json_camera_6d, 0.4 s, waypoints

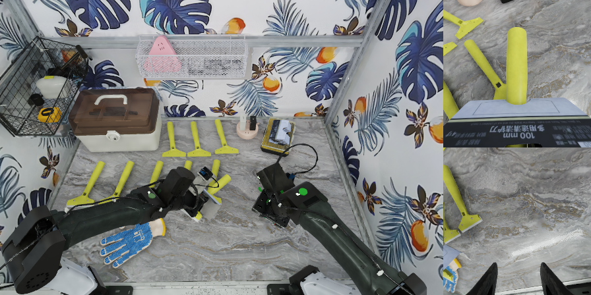R 133 194 786, -14 33 93, 85 53 -6, 50. L -59 164 854, 52 9 85, 68 56 -48, 23. Camera 883, 0 -63 -78
{"right": {"position": [0.133, 0.194, 0.786], "rotation": [0.513, -0.783, 0.352, 0.847, 0.528, -0.059], "gripper": 0.050}, "left": {"position": [-0.059, 0.164, 0.854], "rotation": [0.520, -0.823, -0.230, 0.677, 0.561, -0.477], "gripper": 0.023}}

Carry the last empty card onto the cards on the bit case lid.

{"right": {"position": [0.143, 0.183, 0.767], "rotation": [0.240, -0.967, 0.083, 0.969, 0.244, 0.044], "gripper": 0.050}, "left": {"position": [-0.066, 0.143, 0.841], "rotation": [0.480, -0.837, -0.262, 0.713, 0.547, -0.440], "gripper": 0.000}}
